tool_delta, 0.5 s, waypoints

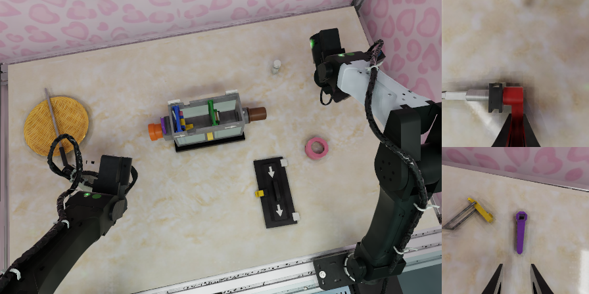R 353 720 396, 57 76 32, 43 5 -90, 29. L -297 746 95, -43 87 26, 52 0 85, 11. Camera 767, 0 96 28, 100 0 0

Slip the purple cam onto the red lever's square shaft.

R510503506495508502498 L500500500500500500489
